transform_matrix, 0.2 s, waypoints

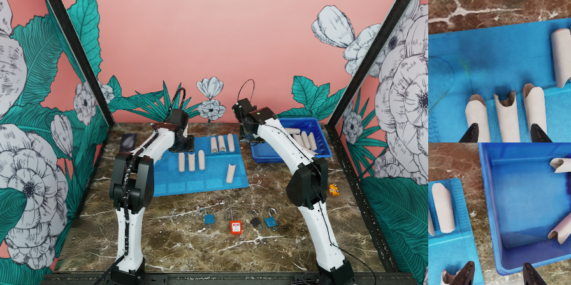R 515 -110 151, 47 -20 -86, -15 -98 15, 45. L 510 171 88, 41 -17 -90, -7 -99 16, 49. Camera -119 64 891, 64 -1 -77, -1 -100 1
right matrix: 0.870 -0.153 0.470 0.515 -0.062 -0.977 -0.203 -0.110 0.490 0.147 -0.859 0.151; gripper: 0.045
left matrix: 0.910 -0.066 0.410 0.510 0.006 -0.985 -0.171 0.171 0.415 0.158 -0.896 0.088; gripper: 0.049

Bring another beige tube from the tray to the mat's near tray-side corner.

right matrix: 0.868 -0.080 0.490 0.545 0.066 -0.960 -0.274 -0.160 0.492 0.270 -0.828 0.141; gripper: 0.046
left matrix: 0.893 -0.111 0.435 0.490 -0.019 -0.978 -0.210 0.121 0.449 0.179 -0.875 0.098; gripper: 0.051
